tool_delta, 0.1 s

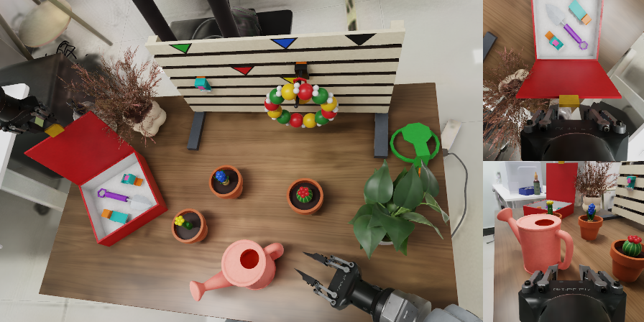R -74 784 99, -79 37 48, 52 0 85, 35. L -615 595 400, -13 96 23, -88 0 -48, 34. Camera 857, -23 89 39, 97 26 0

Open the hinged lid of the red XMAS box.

R500500500500500500501 L490500505500498500466
